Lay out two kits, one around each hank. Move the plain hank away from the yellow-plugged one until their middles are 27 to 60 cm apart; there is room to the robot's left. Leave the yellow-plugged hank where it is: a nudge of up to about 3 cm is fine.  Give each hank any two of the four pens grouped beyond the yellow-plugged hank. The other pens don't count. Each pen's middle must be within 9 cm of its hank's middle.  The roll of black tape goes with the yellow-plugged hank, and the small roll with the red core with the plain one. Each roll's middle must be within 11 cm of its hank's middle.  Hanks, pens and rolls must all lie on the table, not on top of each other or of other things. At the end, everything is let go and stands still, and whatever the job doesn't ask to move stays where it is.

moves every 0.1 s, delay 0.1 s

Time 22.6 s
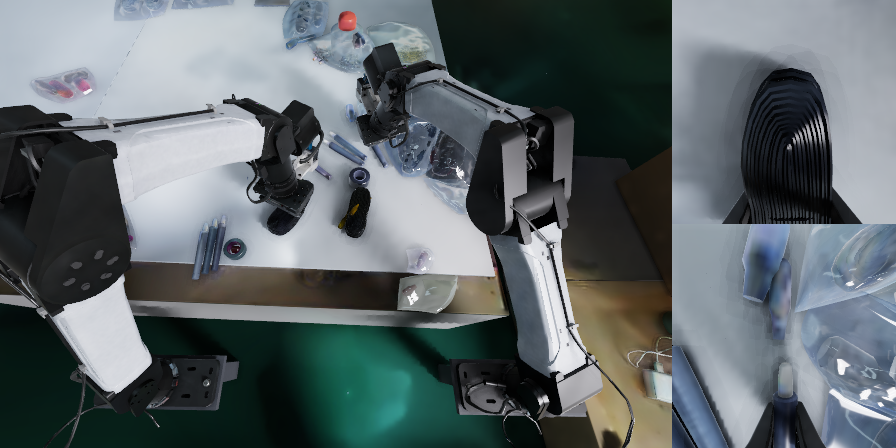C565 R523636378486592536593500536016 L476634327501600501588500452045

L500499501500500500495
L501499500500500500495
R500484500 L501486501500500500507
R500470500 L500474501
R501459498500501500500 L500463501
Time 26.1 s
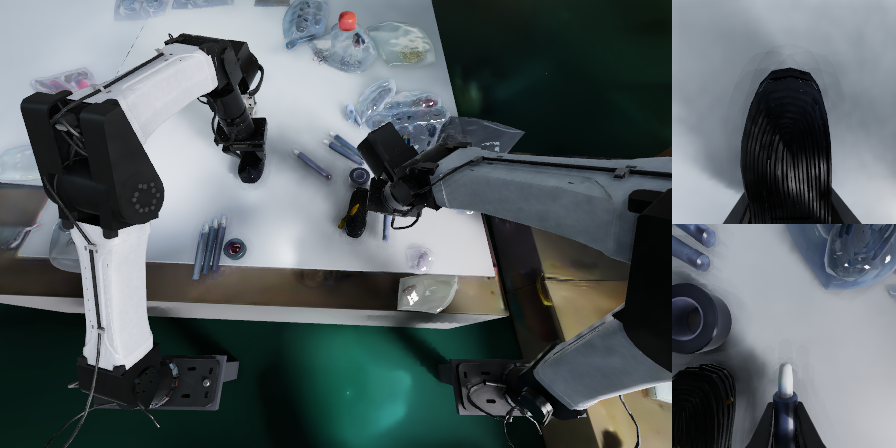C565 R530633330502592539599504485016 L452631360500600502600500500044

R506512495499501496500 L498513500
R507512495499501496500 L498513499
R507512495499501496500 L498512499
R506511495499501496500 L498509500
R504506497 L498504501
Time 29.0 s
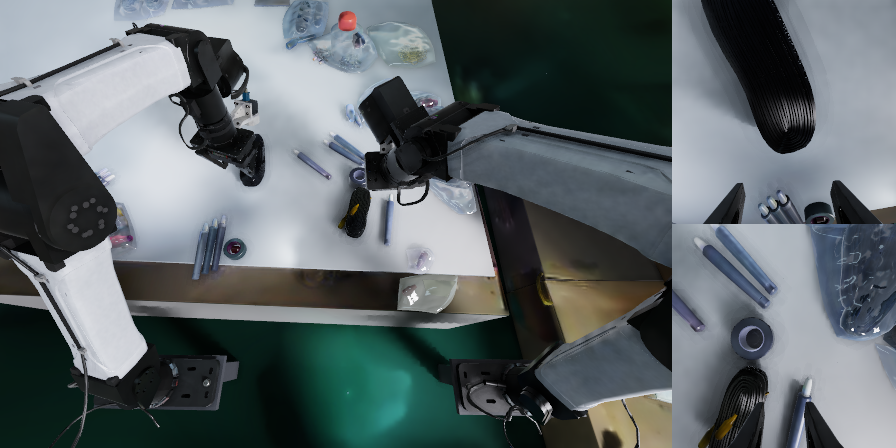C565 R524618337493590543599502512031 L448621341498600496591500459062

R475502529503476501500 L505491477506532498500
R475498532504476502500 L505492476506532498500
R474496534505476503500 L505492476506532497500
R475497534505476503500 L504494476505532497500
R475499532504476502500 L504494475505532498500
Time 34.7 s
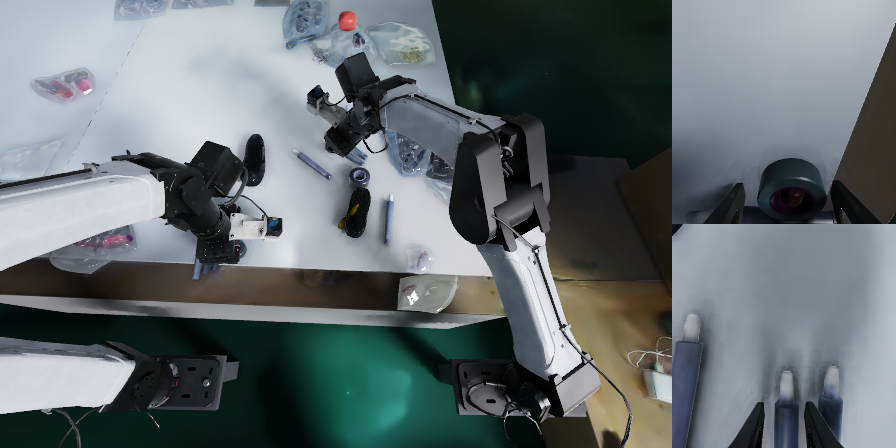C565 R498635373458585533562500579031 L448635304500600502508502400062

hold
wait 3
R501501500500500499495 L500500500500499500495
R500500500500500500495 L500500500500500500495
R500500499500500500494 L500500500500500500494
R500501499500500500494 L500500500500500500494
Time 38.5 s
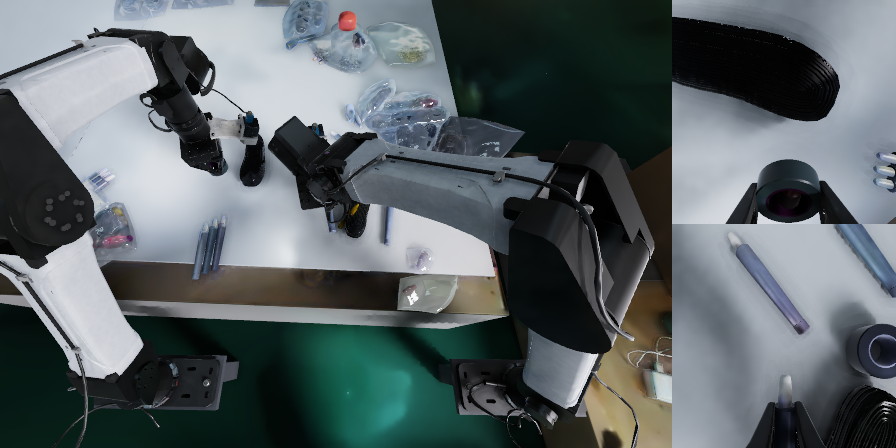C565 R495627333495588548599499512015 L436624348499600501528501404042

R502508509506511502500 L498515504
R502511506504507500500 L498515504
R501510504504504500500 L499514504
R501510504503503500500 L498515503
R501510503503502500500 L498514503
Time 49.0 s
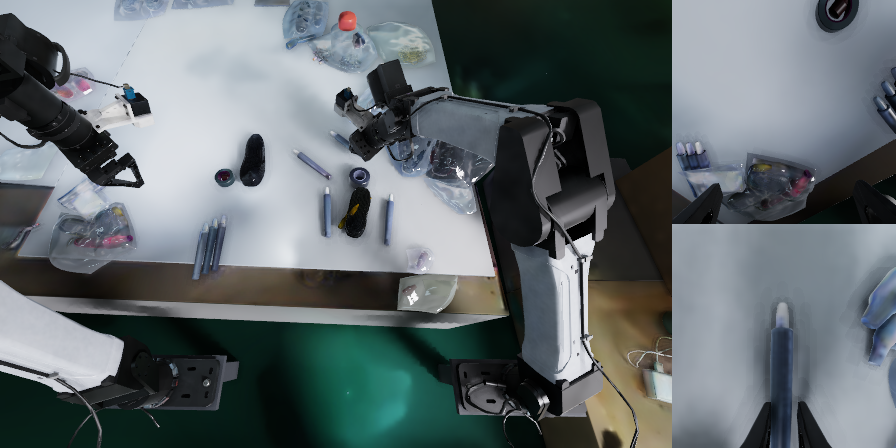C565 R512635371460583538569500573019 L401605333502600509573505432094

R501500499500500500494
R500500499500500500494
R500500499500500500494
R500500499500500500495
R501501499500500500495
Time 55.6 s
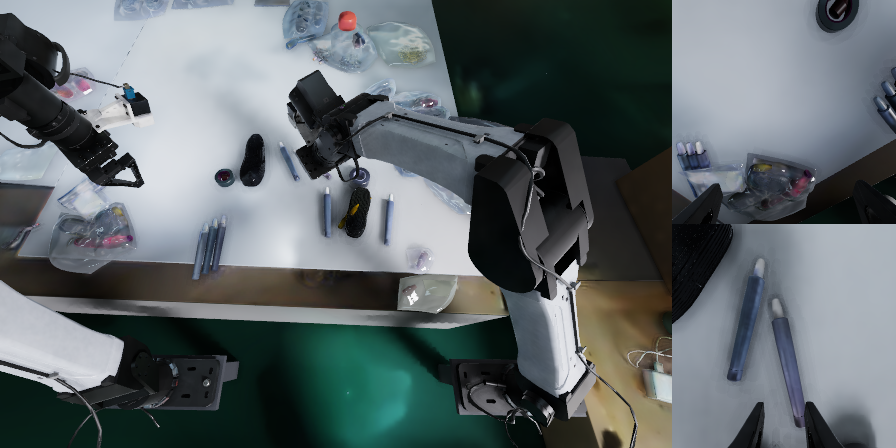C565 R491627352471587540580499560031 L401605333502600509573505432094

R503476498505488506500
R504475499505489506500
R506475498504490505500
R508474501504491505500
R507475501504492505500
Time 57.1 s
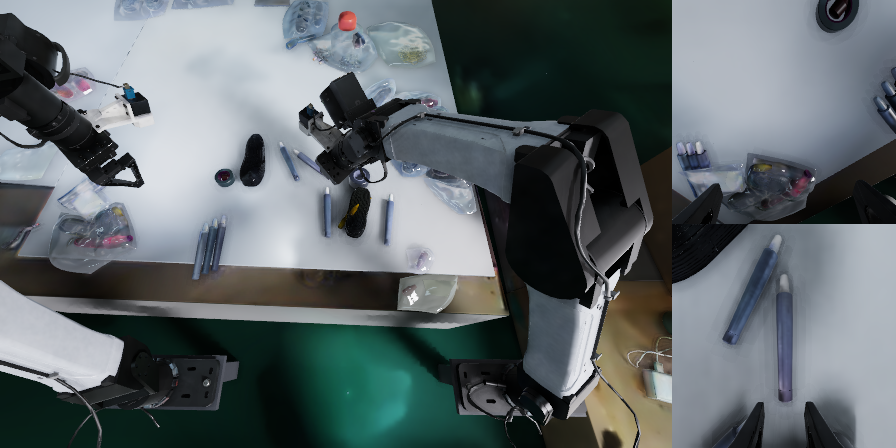C565 R496625350462585536568499573031 L401605333502600509573505432094

R500487500501499503500
R500497499
R500505498
R500506498
R501506499
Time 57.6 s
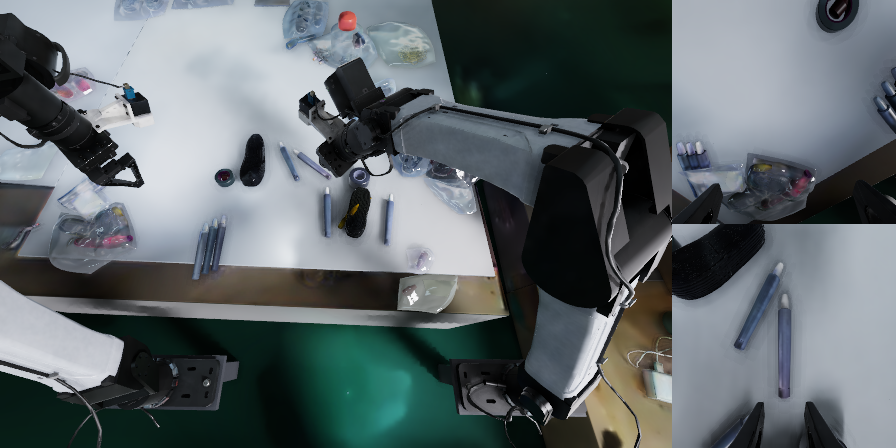C565 R495620350458583537567500574031 L401605333502600509573505432094

R501505499
R501505499
R501505499
R501505499
R500504500
R500504500
R500504500
R500503500
R500503500
R500503500
R500503500
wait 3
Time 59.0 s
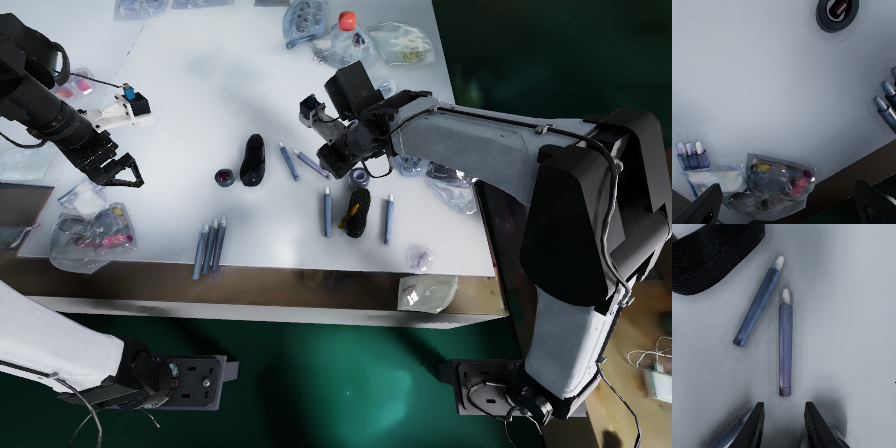C565 R496621350459584536567501574031 L401605333502600509573505432094

hold
R497508503
R494518506
R495516506
R493516508
R492509509503500501500
R491508510504500502500
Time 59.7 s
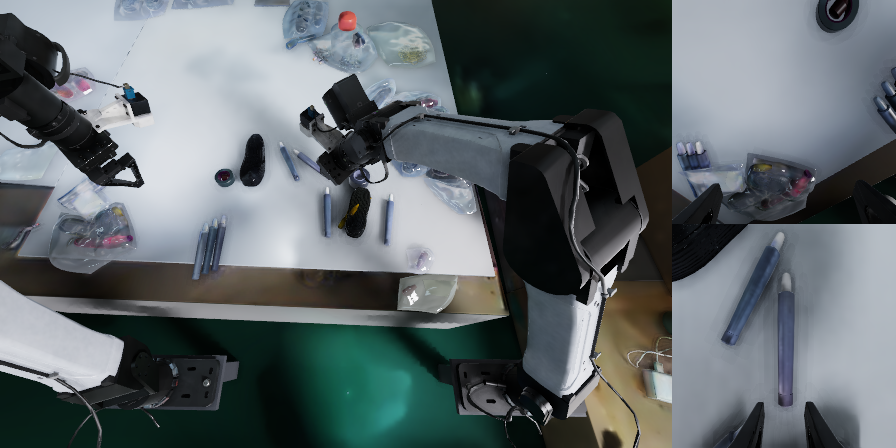C565 R495629350461585534567501574031 L401605333502600509573505432094

R493504510504500502500
R493502510504500502500
R493500509504500502500
R493502509503500502500
R493503509503500501500
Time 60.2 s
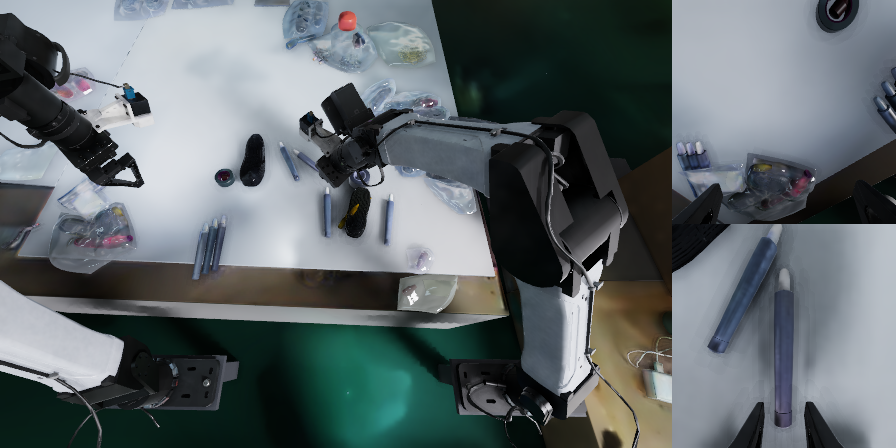C565 R494634351461585534567501574031 L401605333502600509573505432094

R493502509503500501500
R492500509504500502500
R493497508504500502500
R494497507504500502500
R495497506503500501500
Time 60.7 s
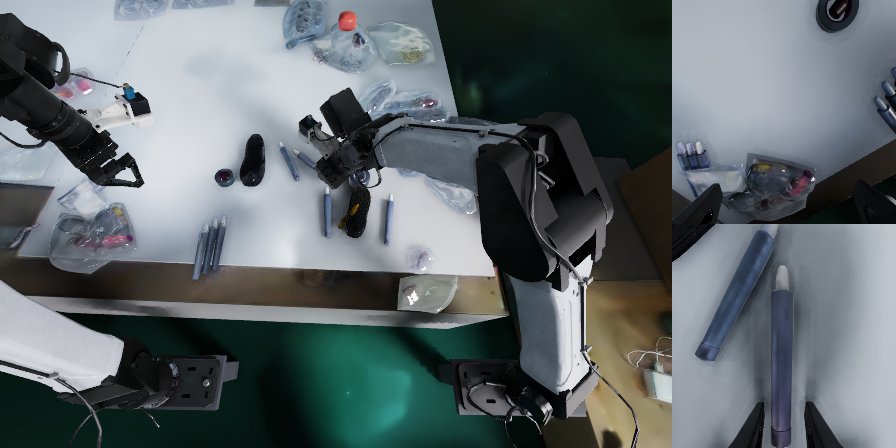C565 R494636353460585535567501574031 L401605333502600509573505432094

R495497505
R496497504
R496497504
R496497504
R496497503
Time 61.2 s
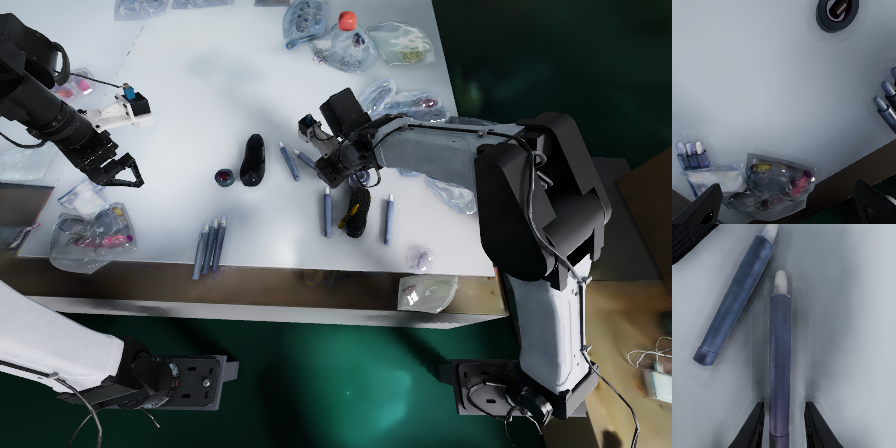C565 R493636354460584536567500574031 L401605333502600509573505432094

R497497502
R498497500
R499498500
R500498500
hold
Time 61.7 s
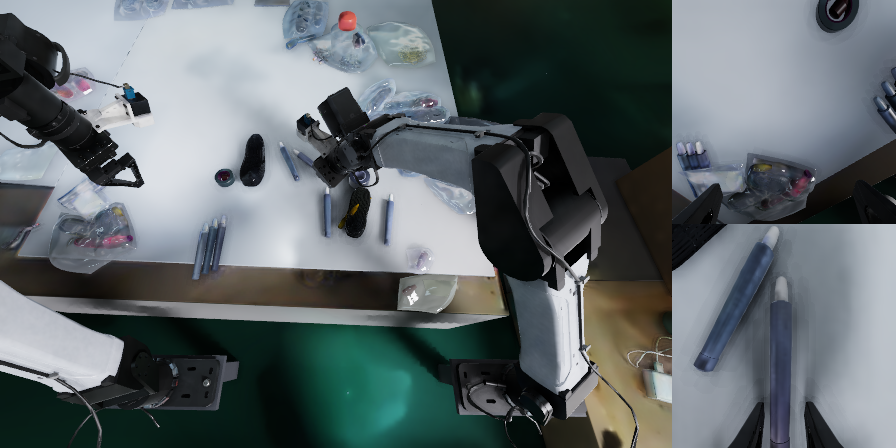C565 R492636354460584537567500574031 L401605333502600509573505432094

hold
R500499500500500500495
R500499500500500500495
R500499500500500500494
R500499500500500500494
R500499500500500500494
R500499500500500500494
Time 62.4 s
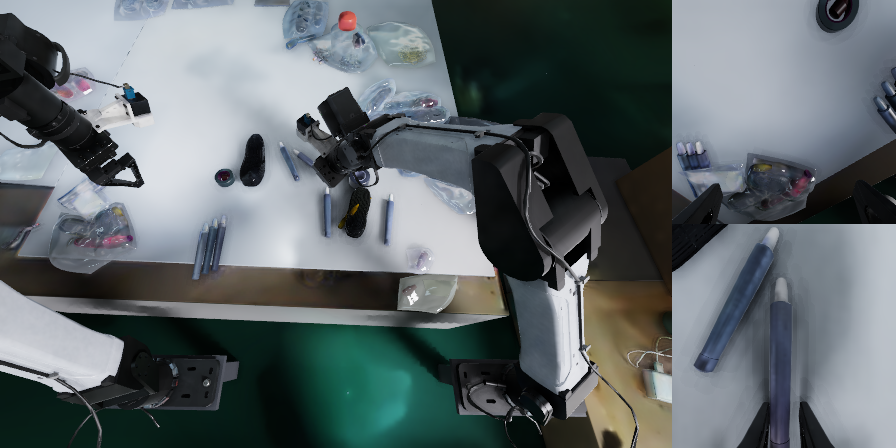C565 R492636354460584537567500574021 L401605333502600509573505432094

R500499500500500500494
R500499500500500500494
R500499500500500500494
R500499500500500501495
R500499500500500500495
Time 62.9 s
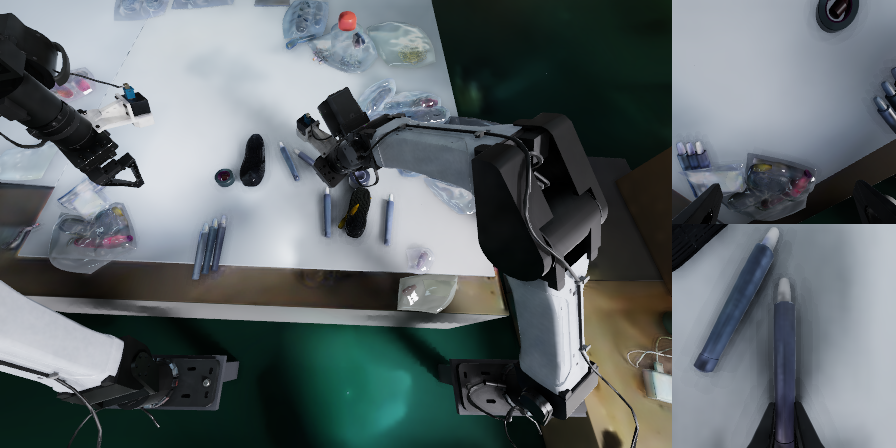C565 R492636354460584537567500574014 L401605333502600509573505432094

R500499500500500500495
R500485500500500500507
R500472500
R500460500500501501500
R500452498
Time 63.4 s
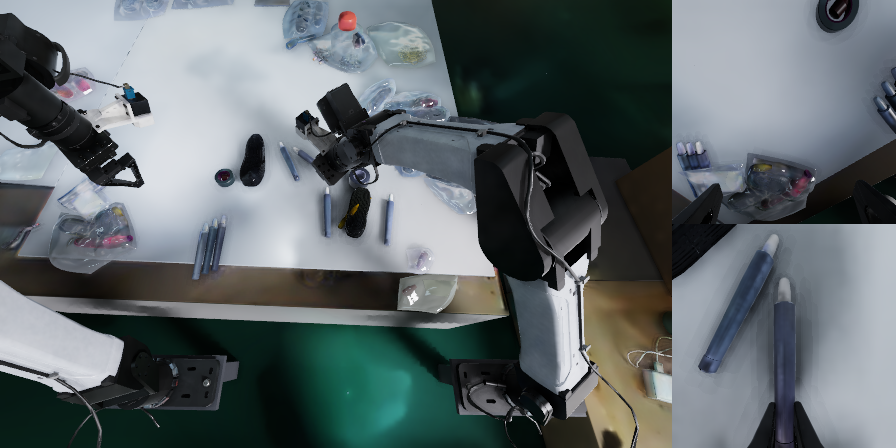C565 R492632355460584536567500574014 L401605333502600509573505432094

R494450493500508501500
R487450489500515501500
R477463482500520501500
R473476478499523500500
R473487479498526500500
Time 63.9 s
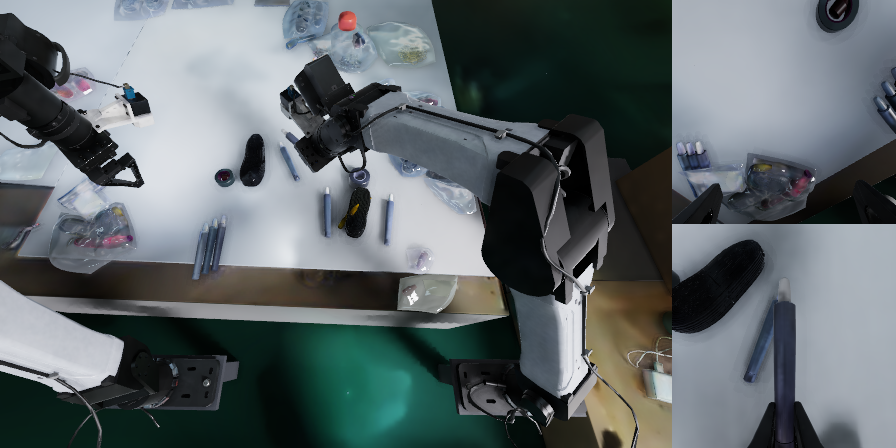C565 R483618350464583542576500566014 L401605333502600509573505432094

R476493483498528500500
R478504487498529500500
R481519485496529497500
R485532485495529496500
R488537486496529496500
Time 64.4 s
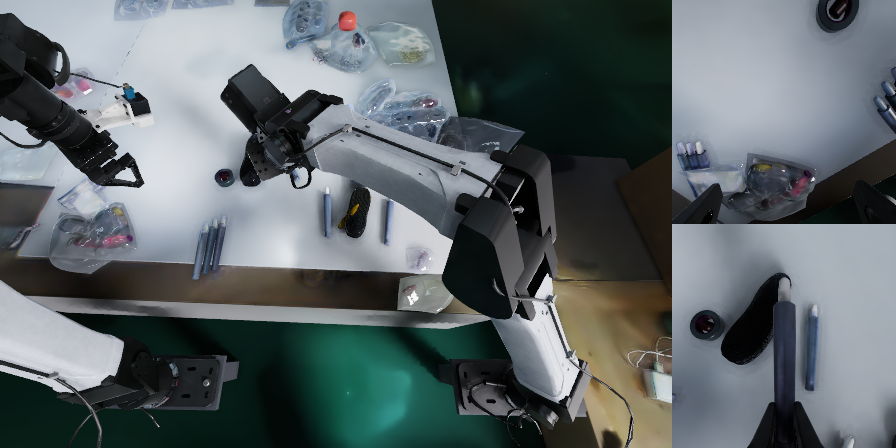C565 R467614343473582551591503542014 L401605333502600509573505432094

R500541491497527496500
R509540497498523496500
R514536502498519497500
R512524504500514498500
R510520505500509498500
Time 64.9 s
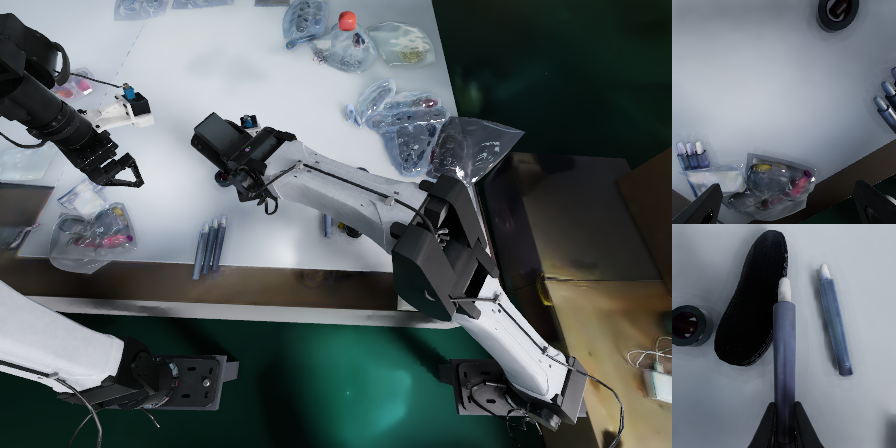C565 R464626340486584552598503521014 L401605333502600509573505432094

R510519505501506497500
R509522505501505497500
R509525504500504497500
R510526503500504496500
R509526503500503496500
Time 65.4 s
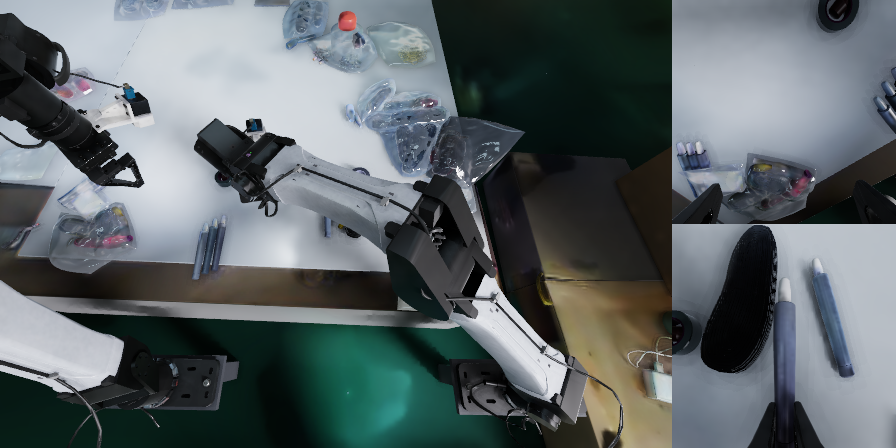C565 R465628340487584553598504518014 L401605333502600509573505432094

R509526503500503496500
R509525503500503496500
R509522503500503496500
R509519503500503496500
R510517503500503496500
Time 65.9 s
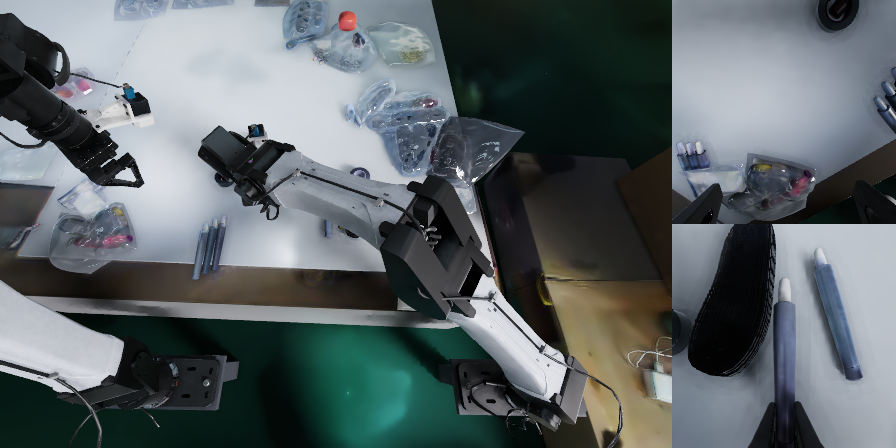C565 R464631340487583554598504518014 L401605333502600509573505432094

R510517502500503496500
R510517502499503496500
R511517502499503496500
R509514501499502496500
R506510500
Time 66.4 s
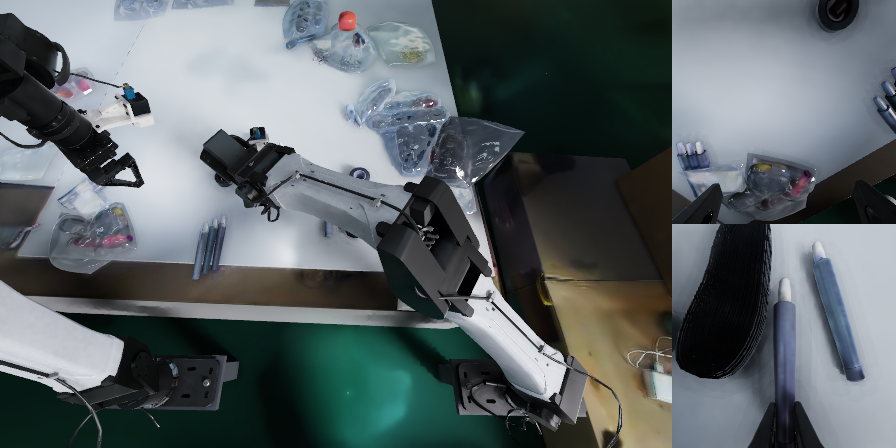C565 R466634340490584553599502517014 L401605333502600509573505432094

R503503501
hold
hold
hold
R500499500500500500518
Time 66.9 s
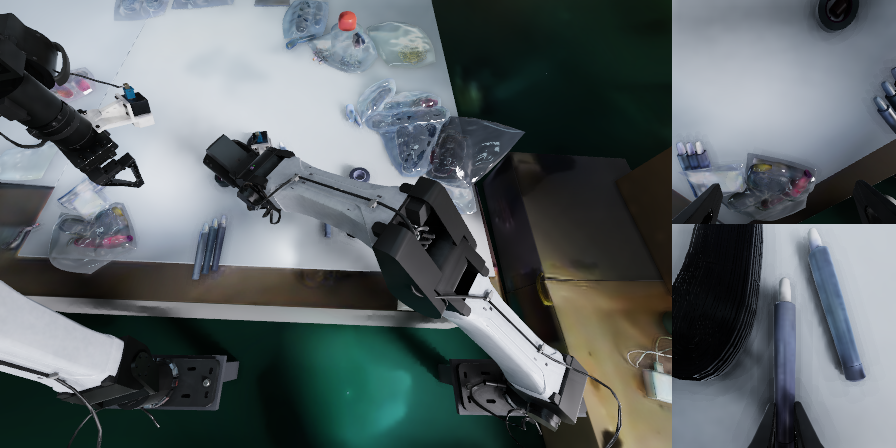C565 R466635340491584553599500516014 L401605333502600509573505432094

R501499500500500500518
R500499500500500500511
hold
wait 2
R500486499
R500474499
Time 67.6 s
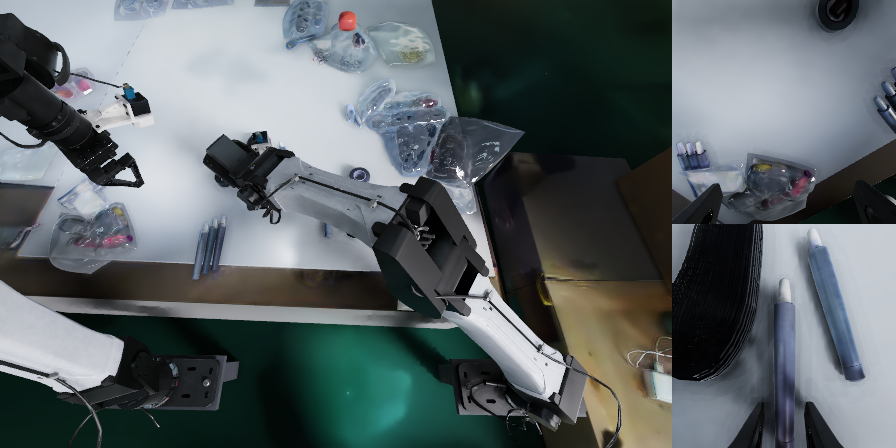C565 R467636340491584553599500516031 L401605333502600509573505432094

R499461500501500502500
R497452502503500504500
R499450501503500504500
R500444500504500505500
R498435501506500507540
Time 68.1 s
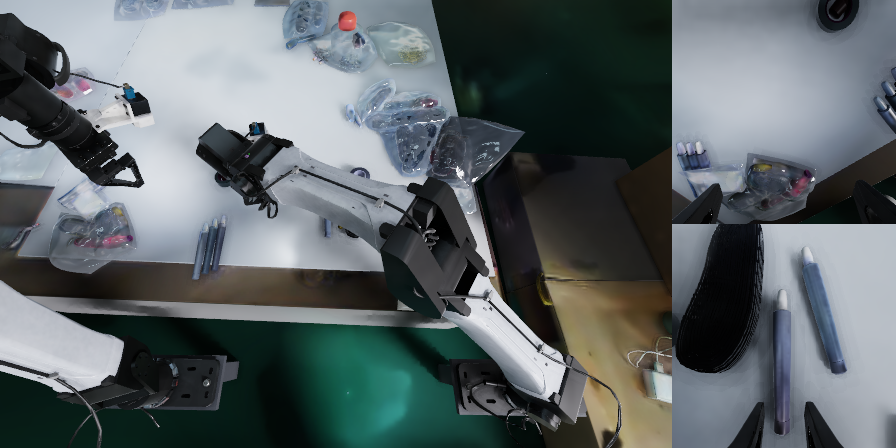C565 R467628340492585553599499516031 L401605333502600509573505432094

R498430501506500508540
R497441502506500508540
R498455501505500506525
R500469499503500504515
R499476499502500503500
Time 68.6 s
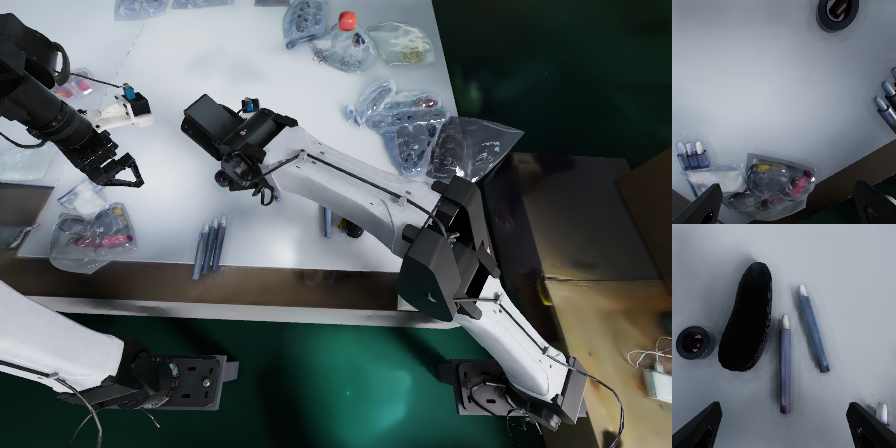C565 R467616341489582556599502516094 L401605333502600509573505432094

R498477500502500504500
R497476500503500504500
R497480500503500504500
R498482500502500503500
R499486501502500503500
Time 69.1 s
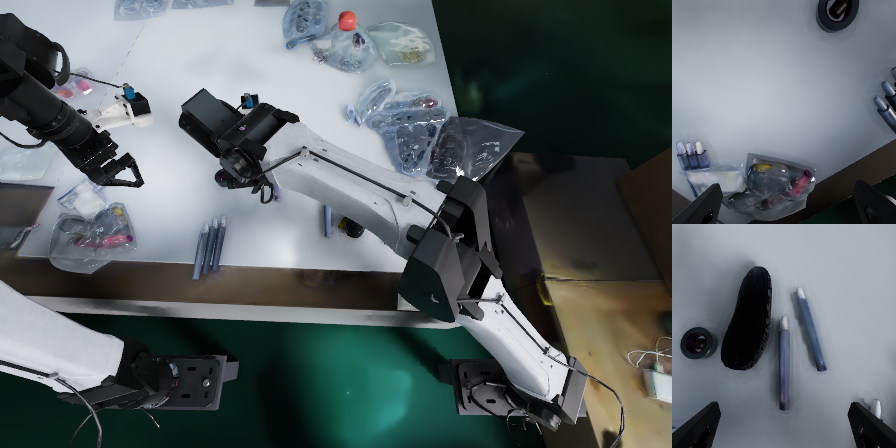C565 R467612341488581557599504516094 L401605333502600509573505432094

R499493501
hold
R500505500
R500507500
R500507500
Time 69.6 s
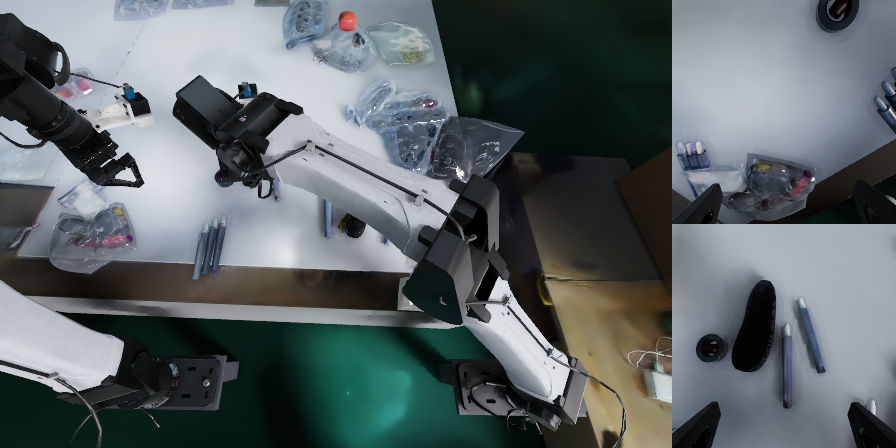C565 R466609341486580558599506516094 L401605333502600509573505432094

R500504500
R499502501
R499502500
R500502500
R500502500
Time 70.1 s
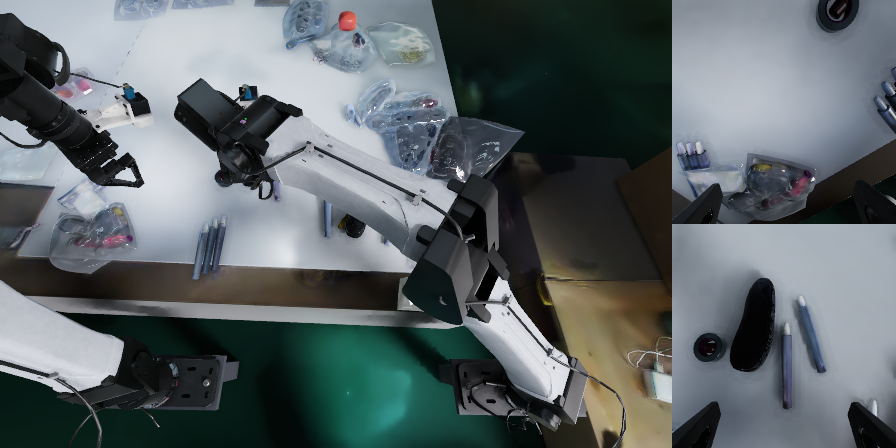C565 R466610341486580558599506516094 L401605333502600509573505432094

R500502500
R500502500
R500502500
R500502500
R500502500
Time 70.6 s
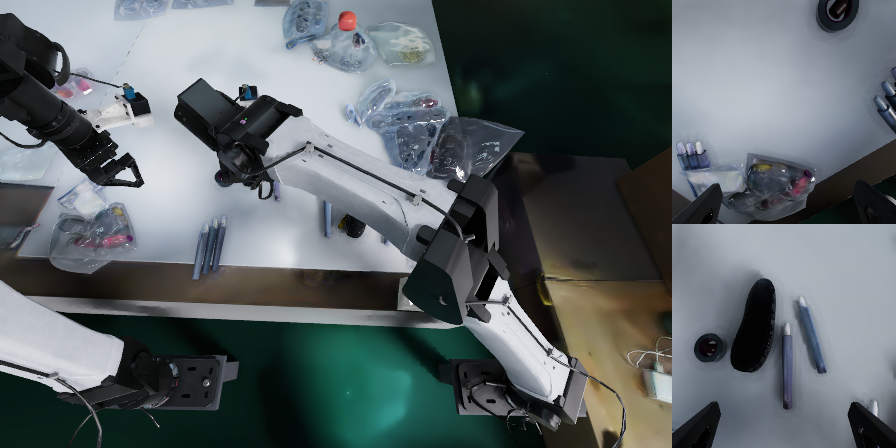C565 R466610341486580558599506516094 L401605333502600509573505432094

R500502500
R500502500
hold
hold
hold
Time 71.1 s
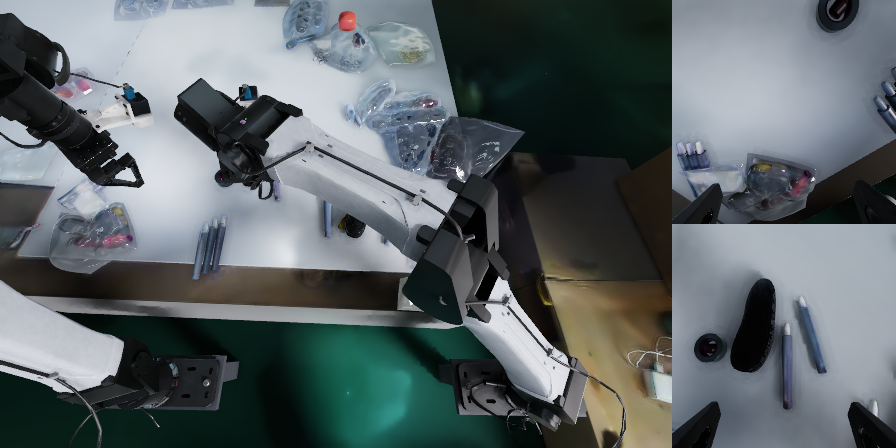C565 R466610341486580558599506516094 L401605333502600509573505432094

done
